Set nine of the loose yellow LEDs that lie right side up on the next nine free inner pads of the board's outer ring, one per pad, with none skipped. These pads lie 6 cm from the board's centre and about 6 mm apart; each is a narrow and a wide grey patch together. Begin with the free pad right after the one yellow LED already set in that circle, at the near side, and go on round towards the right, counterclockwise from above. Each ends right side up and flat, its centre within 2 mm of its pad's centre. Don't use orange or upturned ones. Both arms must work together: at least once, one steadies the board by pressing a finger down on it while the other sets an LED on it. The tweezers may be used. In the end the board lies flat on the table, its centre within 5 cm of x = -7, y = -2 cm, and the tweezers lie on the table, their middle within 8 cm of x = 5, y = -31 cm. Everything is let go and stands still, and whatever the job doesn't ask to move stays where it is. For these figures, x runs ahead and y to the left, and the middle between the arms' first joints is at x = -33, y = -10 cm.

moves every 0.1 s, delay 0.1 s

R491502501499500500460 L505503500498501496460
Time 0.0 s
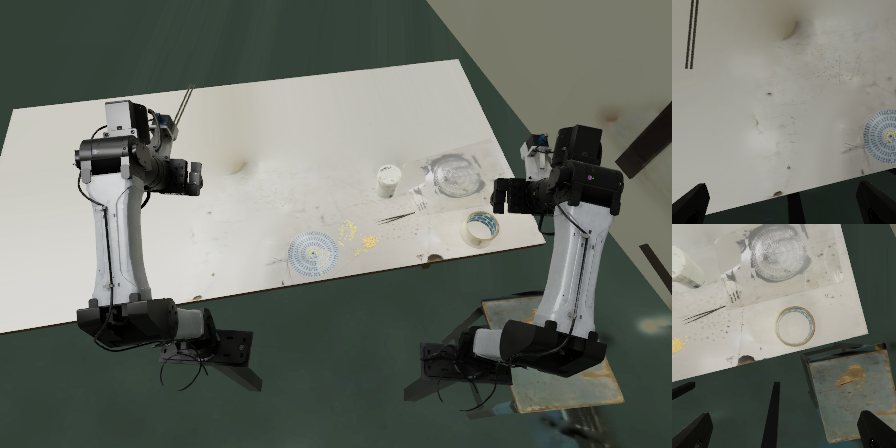C562 R594678359502589545600500496095 L418677370503590544600499495095

R482505502499501500460 L511506499496501492460
R471509502499502500460 L518512498494502488460
R467513502499503500469 L523516498492502486460
R466513501500505500479 L527521496492502485460
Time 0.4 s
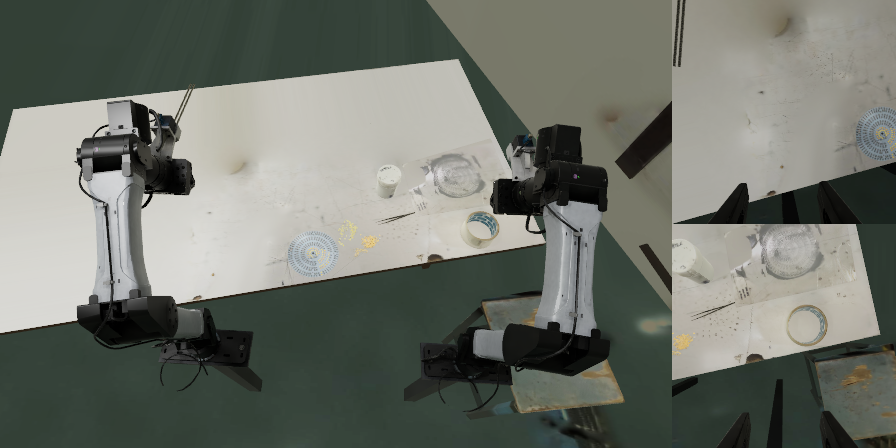C562 R585681359500591542600500499032 L420679370509591541600493494026

R466514502500507500493 L529523496492502485474
R477510502501507500500 L525518498494502487491
R477512503501508500500 L524515501497501488500
R475514504502508500500 L525516503498501488500
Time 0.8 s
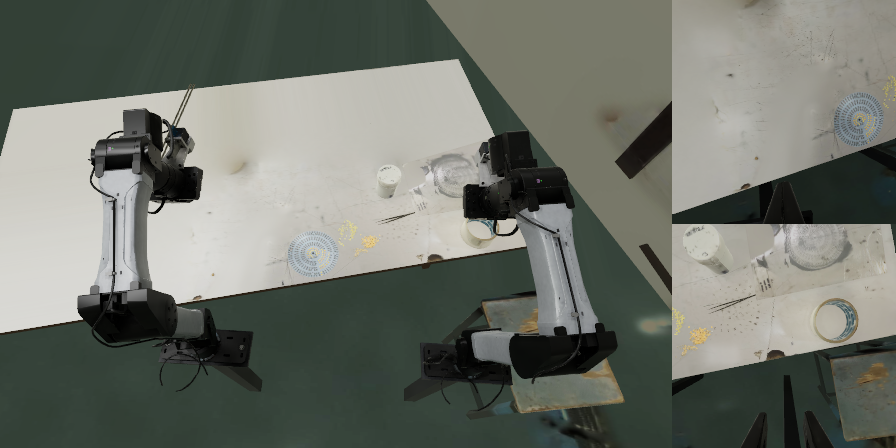C562 R574686360500592540600501498025 L427687368520592532598481494000

R473515504501506499500 L525517502498501489500
R472516504501506500500 L526517501498501488500
R473518506502507499500 L526517502499500488500
R471521506501507499500 L527518501499500488500
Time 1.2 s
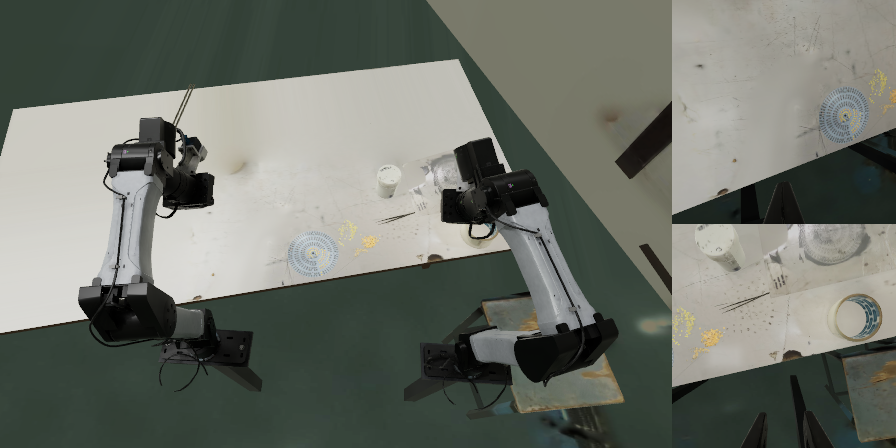C562 R563692359501592540600501497025 L433695368529592526596471494000

R470524507500507499500 L528518501500500488500
R470524508501507499500 L528517502501500488500
R469525508501507499500 L527518503501501488500
R469526507501506500500 L527519504500501488500
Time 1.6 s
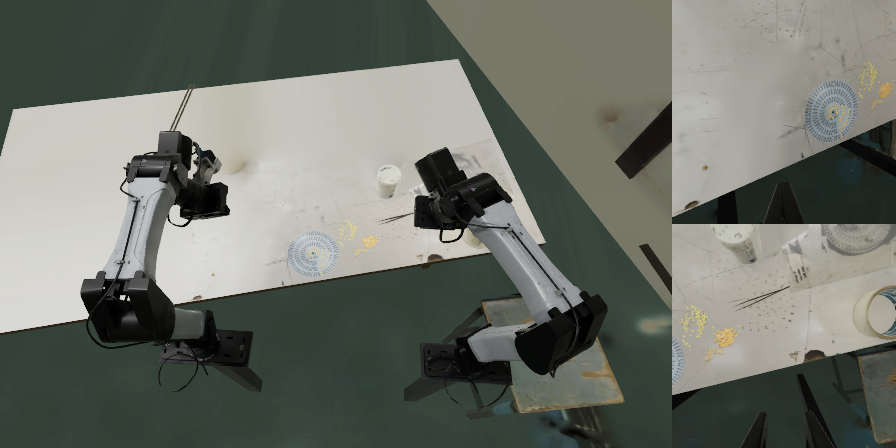C562 R551700360502593538600500495025 L440705366537590521593463495000

R469525507502506500500 L527520504500501488500
R469526507502506500500 L528522504500501488500
R479517506502505499500 L521514504500500490500
R480519507502505499500 L521514505500500490500
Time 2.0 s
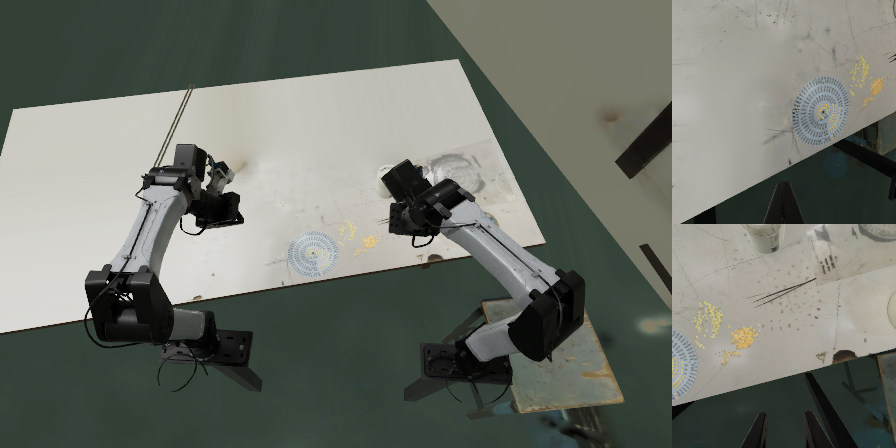C562 R540709361502593537600500494025 L446713366545588518589455496000

R479521506502505499500 L522517506499500489500
R473527505501504498500 L526526503497501488500
R470531504500504498500 L527529502496501487500
R470531505500504499500 L527528503497501487500
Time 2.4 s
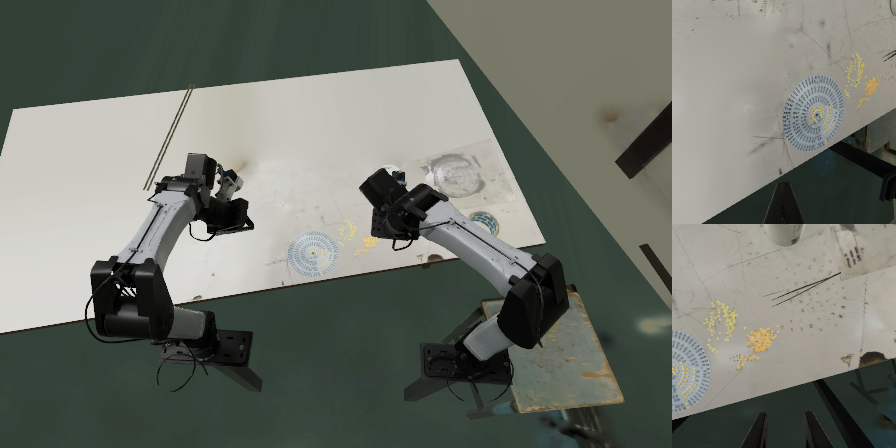C562 R531716362503593537600500492025 L452722365551584515586448498000

R474527505501505499500 L525524504498501487500
R476526505501505499500 L524522505499501487500
R479524505501504499500 L522520505499501487500
R481521506502504499500 L521517505499501488500
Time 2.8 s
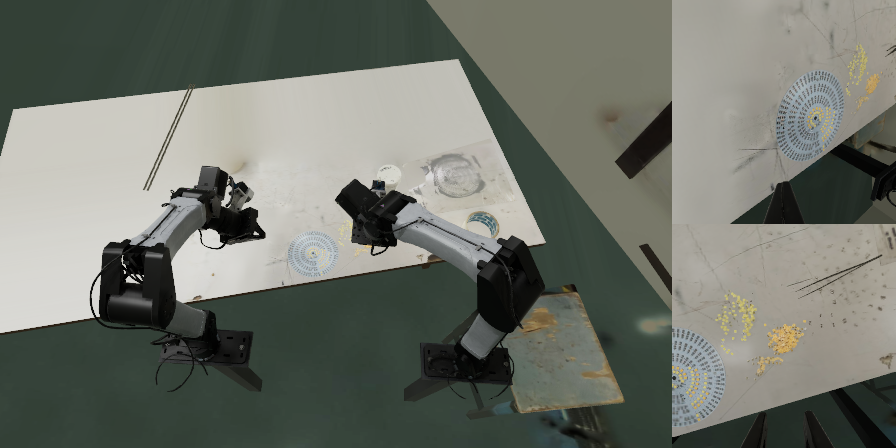C562 R522726362504594535599500490025 L457732365559580511581441500000

R485514506502503499500 L518512505499501490500
R487510505502503499500 L516509504499501490500
R489507505502502499500 L514507502499502491500
R490505505503502499500 L513507500499502491500
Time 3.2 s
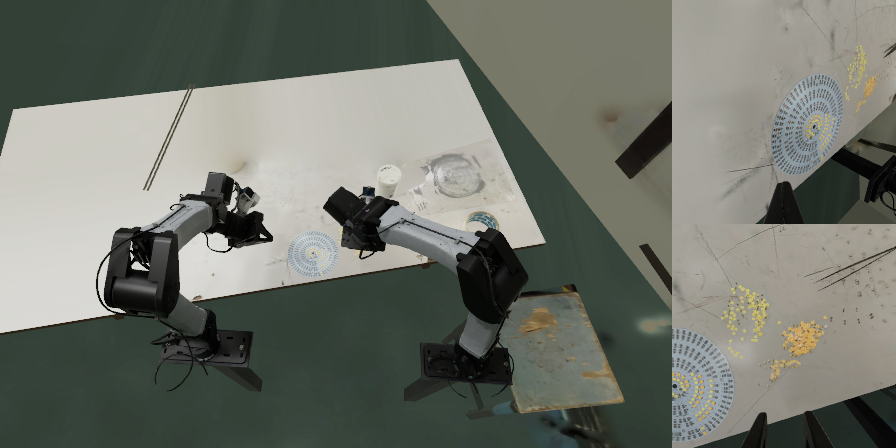C562 R518732362504594534599500488025 L460737366564576510577436501000

R492504505503502499500 L511506499498502492500
R493504505502502498500 L511505499498501493500
R494504504502501498500 L510505499498501493500
R494504504 L510505498498501493500
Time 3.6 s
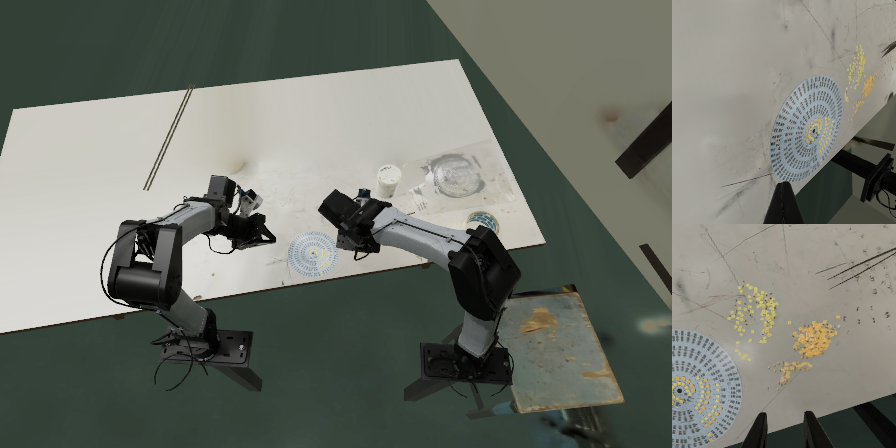C562 R516734363504594534599500487025 L462739367567574509574433501000

R494503504 L510505498498502494500
R496502503502501498500 L509502498498502495500
R498500503502501498500 L507500498499501495500
R499498503502501498500 L506498498499501496500
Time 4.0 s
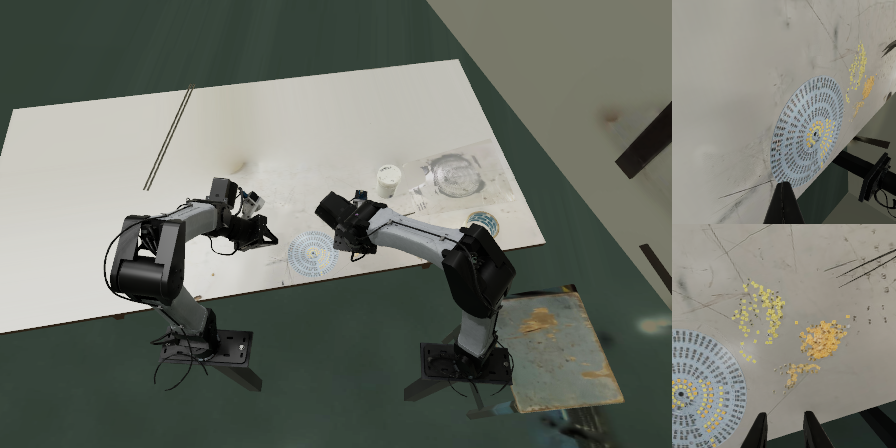C562 R514736363504594534599501487025 L463741367569572508572431501000

R500498503502501498500 L506498497499501496500
R500497503502501498500 L505498497499501496500
R500498503501501497500 L505498497498501496500
R500498502 L504499497498501497500
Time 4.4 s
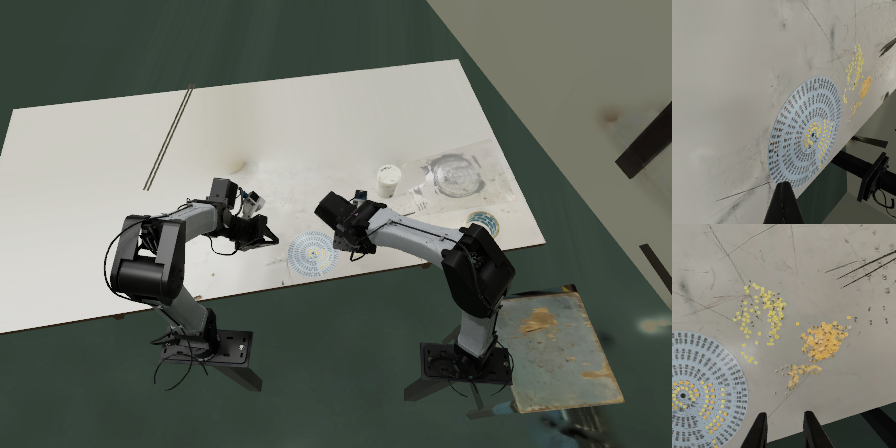C562 R514735364504593535599501487025 L463741367570571508571430501000

L503499498
R503500498 L502500499
R503501498
R502501499
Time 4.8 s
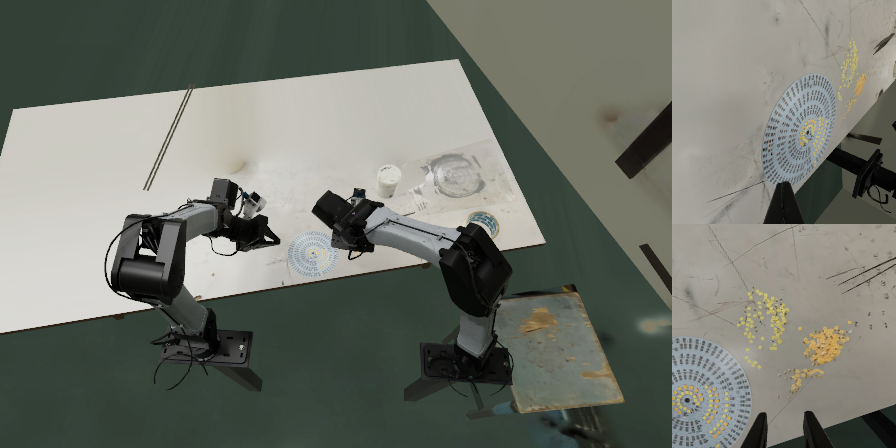C562 R514735364505593536599500486025 L464740366571570507570428501000

hold
hold
hold
R496500505500501501500 L505504499
R493501509500502501500 L509509499
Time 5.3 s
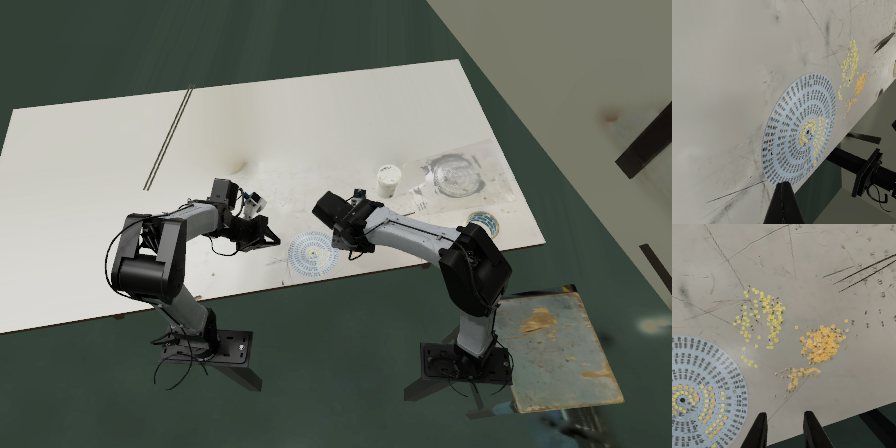C562 R514735364506593535599499486025 L464741366571570506570428502000

R489504515500503501500 L515515498
R488507517500504500500 L516519498
R488511519500505500500 L515519500
R489512519500505500500 L513517504503497501500
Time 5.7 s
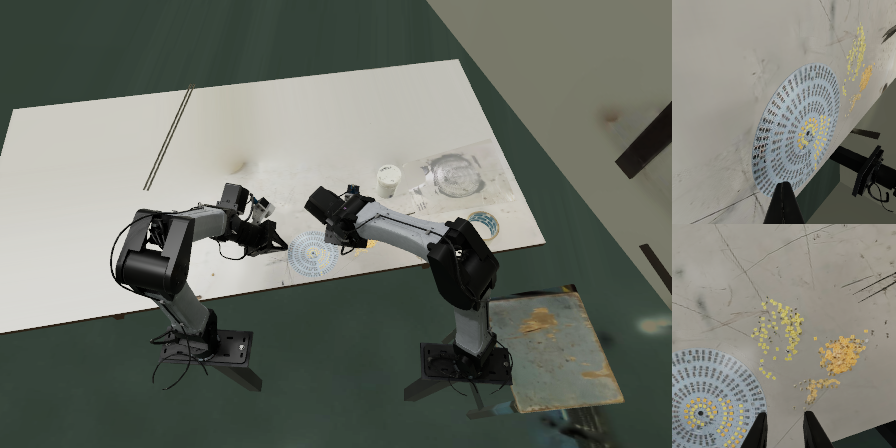C562 R508737369506593536599500484025 L470745363572569503569428502000

R492513517500505500500 L507513507504497502500
R494513516500505500500 L502511508504497502500
R502513512500504500500 L498508509504497502500
R508513509500503500500 L496507507503497502500
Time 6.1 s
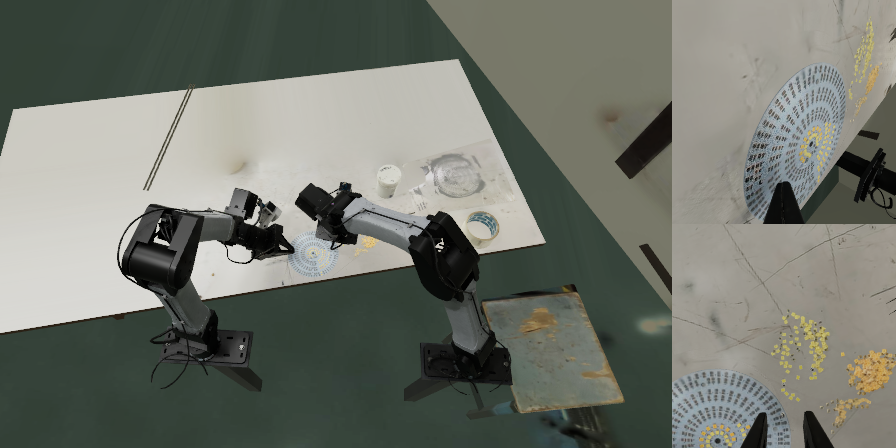C562 R504742373508593535598499481025 L473748364573568504568427502000

R511512507 L496507505503498503500
R511512505 L496506504503498503500
R510513503 L495507503502498503500
R508513502 L495507502502498503500
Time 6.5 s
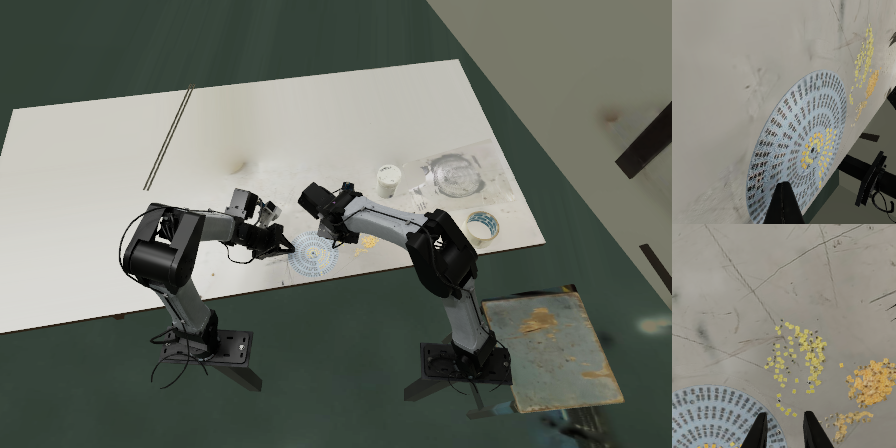C562 R507744374508593535598499479025 L473749364573568505568427502000

R508514501 L496507503502499503500
R508513501 L496507503502499503500
R507512501 L496507503502499503500
R507511501 L496506503503499503500
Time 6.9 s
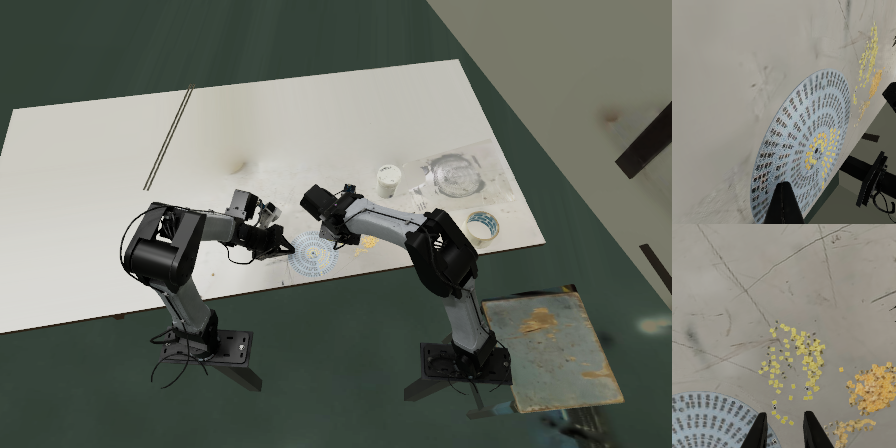C562 R507746374508593535598500479025 L473750364573569505569427502000

R506510500 L496505504503499502500
R507509500 L496505503502499503500
R506507500 L496505503502499503500
R506507500 L496505503502499503500
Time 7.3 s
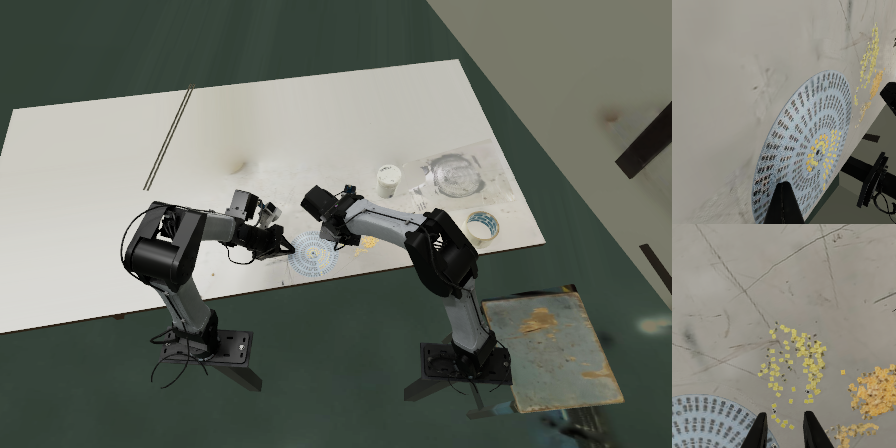C562 R507746374508593536598500479025 L473750364572569505569427502000

R507507499 L496504502502499502500
R507507500 L497503501
R506506500 L497503501
R502503500 L497503500
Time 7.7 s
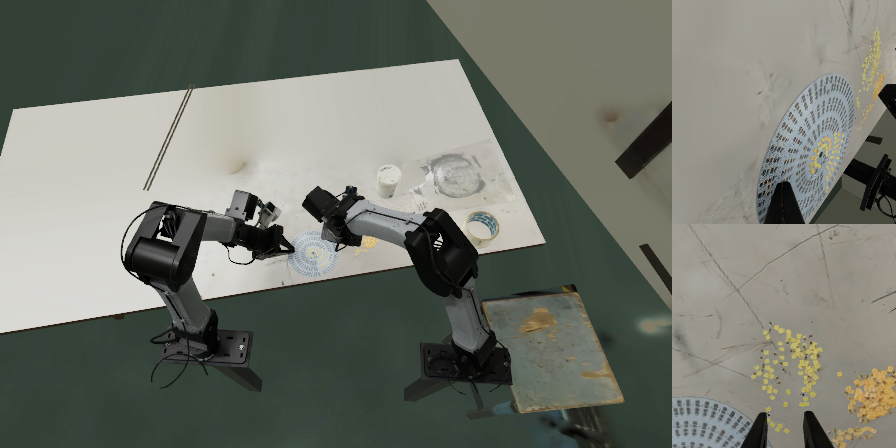C562 R509748374509593535598499478025 L473750365572569506569428501000

L498503499
L498503499
L498502499
L498502499
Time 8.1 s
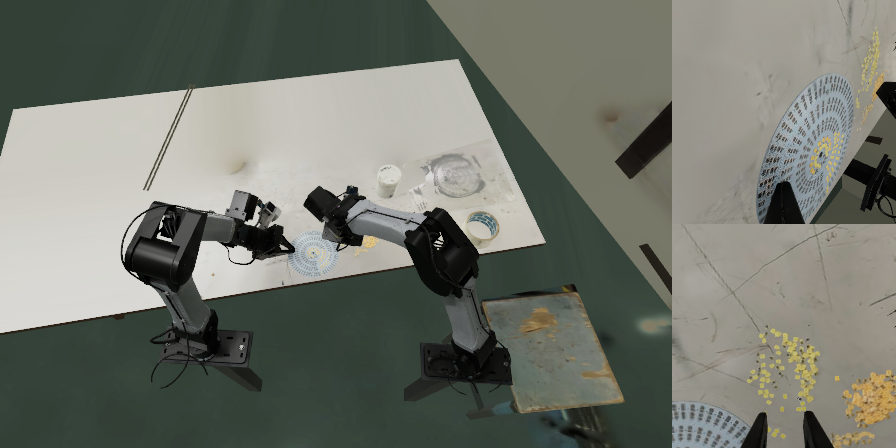C562 R509748375509593535598499479025 L473750365572569507569428501000

L499502498
L499502499
L498502499
L498502499
L499502499
L499502499
R498503502501500501484
R496505503502500502484 L500501500
R496505503502500502491
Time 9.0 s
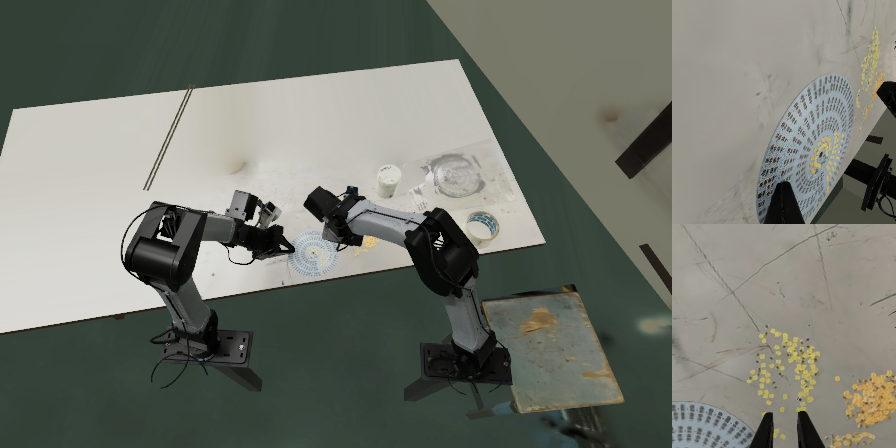C562 R509749375508593535598499479009 L473750365572569507569428500000

R497505503
R498504502
R498504502500500500500
R499504501
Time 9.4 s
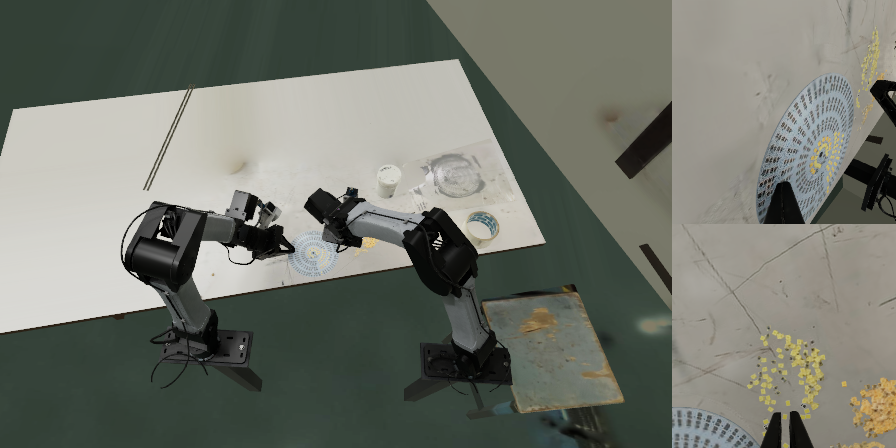C562 R509751375508593536598500479008 L473750365572569507569428500000

R499504501
R498501502
R498500502
R499501501500500500500
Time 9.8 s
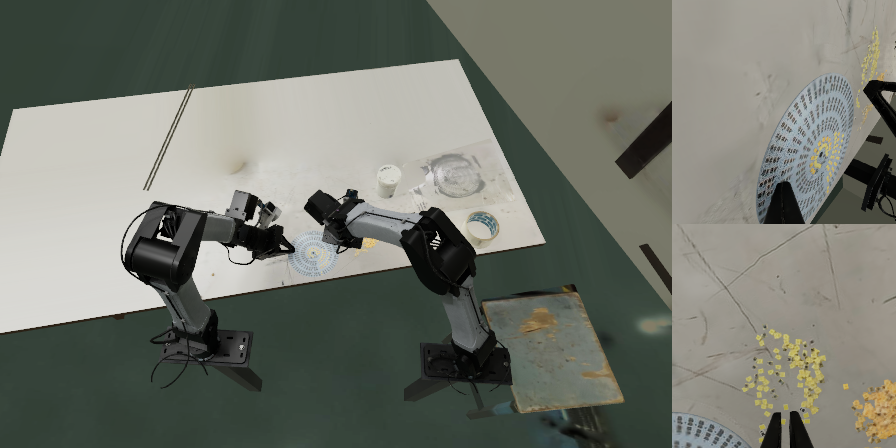C562 R509752375508593535598499479008 L473750365572569507569428500000

R499502501
R499502500
hold
hold
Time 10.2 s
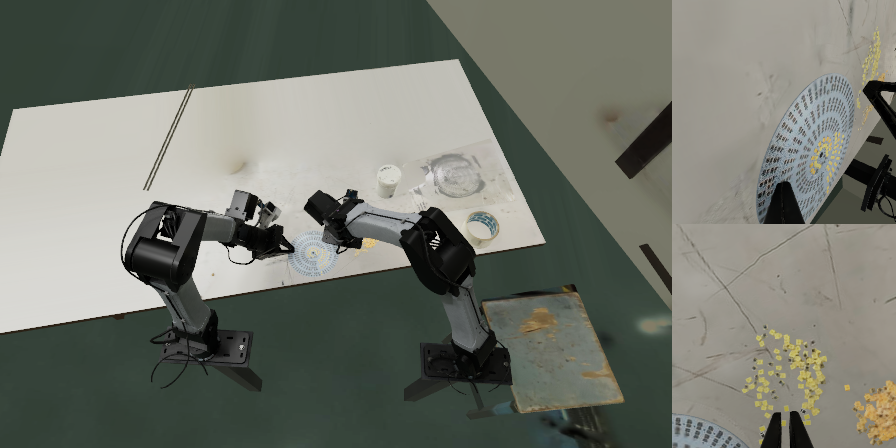C562 R509752375508593535598499479008 L473750365572569506569428501000

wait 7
R499501501500500500495
R500501501500500500495
hold
hold
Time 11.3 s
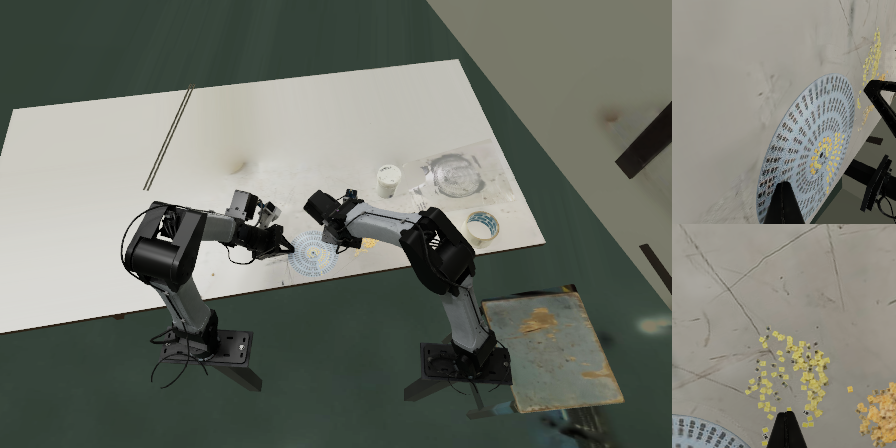C562 R509752375508593536598500479002 L473750365572569506569428501000

hold
R500501499499500499506
hold
hold
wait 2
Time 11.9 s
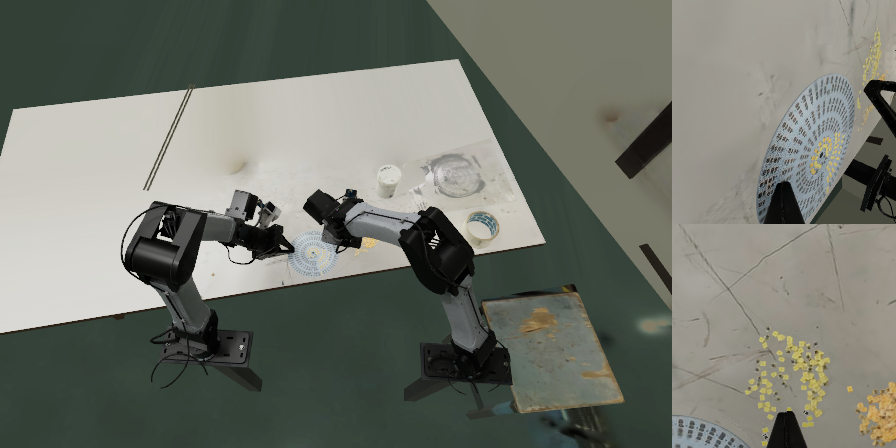C562 R509752375508593535598499479002 L473750365572569506569428501000

R498488502503500503500
R496474505505500505500
R494465506507500507500
R493455507509500509500
R490455500508507508500
R489460491505515506500
R486469480503520503500
R485475472501524501500
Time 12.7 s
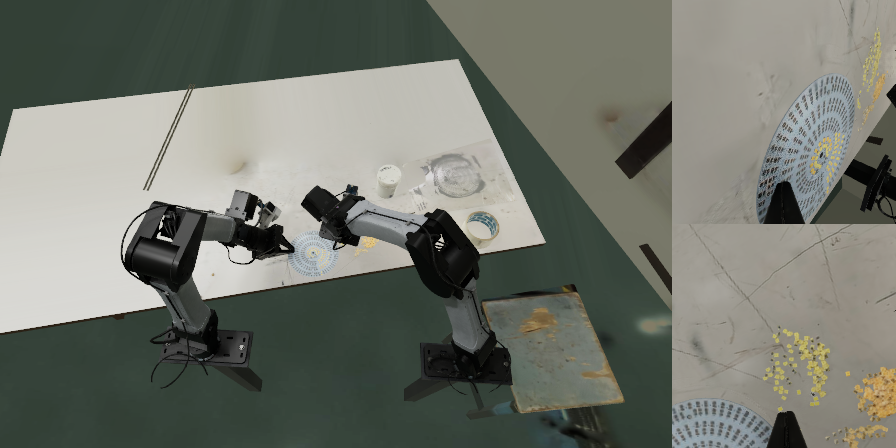C562 R504744374506592538595506470002 L473750365572569506569428501000

R488484466499526499500
R493491463498528497500
R496493463498529496500
R496491464499529496500
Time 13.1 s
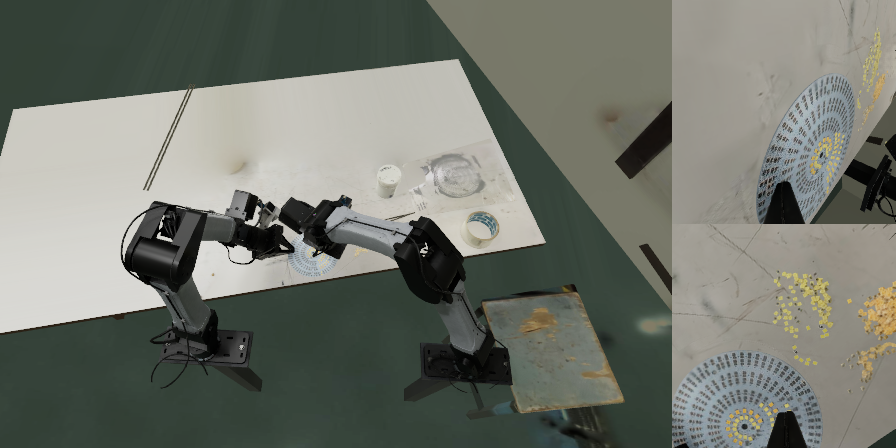C562 R498743363515593532586503450002 L473750365572569506569428501000

R498491468499529496500
R501491471499528496500
R503496477499521497500
R504501482499514498500
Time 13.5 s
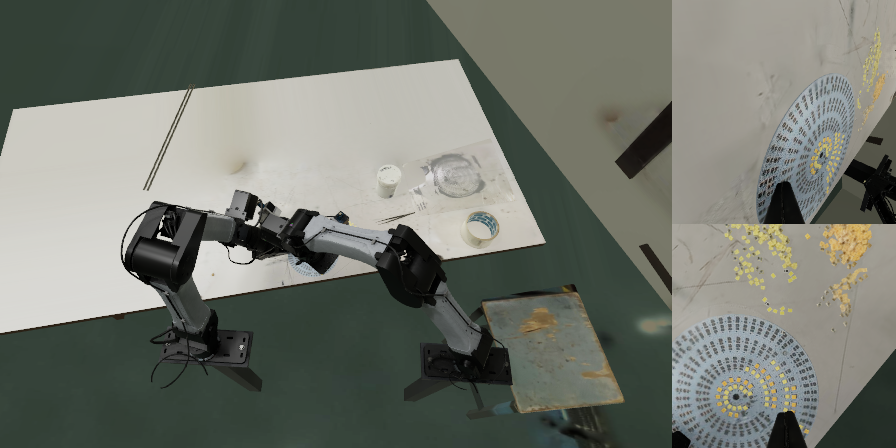C562 R494745355525593527572501430002 L473750365572569506569428501000

R504502485499508499500
R502500489499504499500
R502500491
R502502492
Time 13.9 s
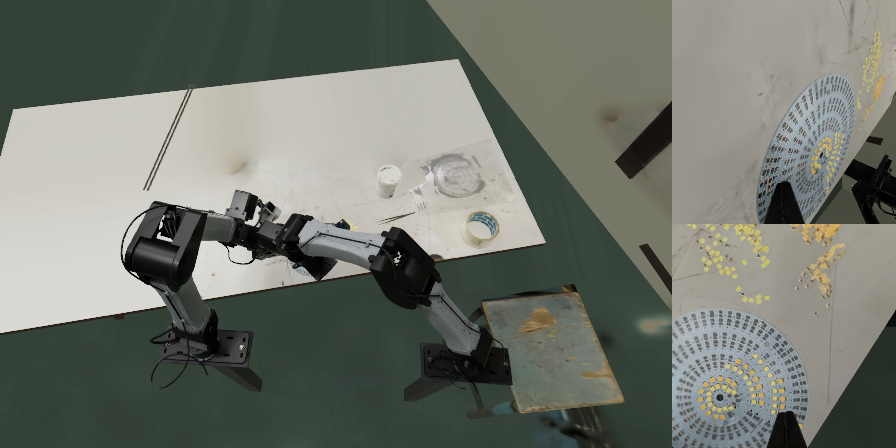C562 R494747353527593525567500426002 L473750365572569506569428501000

R502503492
R502503492
R501503493
R501503494
